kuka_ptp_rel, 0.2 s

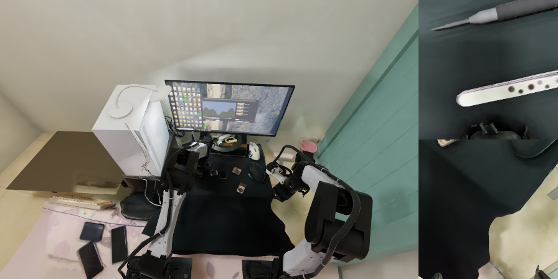R joints -17 99 57 -41 -12 -56, 308 -259 155, 18 17 -97, 63 -77 -2, 65. L joints -14 151 108 -47 -13 -88, 467 119 19, 7 23 -97, 96 -29 0, 36. Camera -41 24 930, 63 3 -78, 3 -100 -1

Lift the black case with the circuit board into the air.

R: PTP_REL {A1 -0.07, A2 3.02, A3 5.12, A4 -6.14, A5 -2.62, A6 4.46}
R: GRIP(66.2)
L: PTP_REL {A1 0.04, A2 -3.12, A3 0.29, A4 -1.23, A5 0.08, A6 0.05}
L: GRIP(30.9)
